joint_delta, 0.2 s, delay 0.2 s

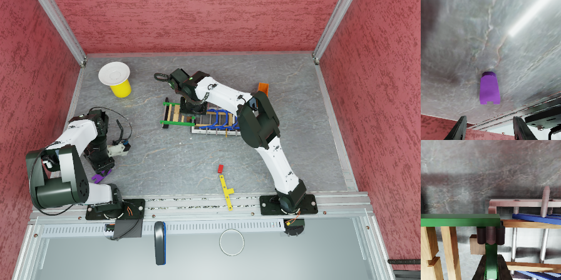R joints 45 131 113 -60 7 49, 363 30 62, 21 5 -98, -8 -99 -7, 12. L joints 8 76 39 -63 -16 57, 141 373 50, -22 26 -94, -78 -63 0, 49. Camera -195 -17 917, 46 -2 -89, -3 -100 0

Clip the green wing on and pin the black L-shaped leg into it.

R509530556444522505488 L500500500499500500501
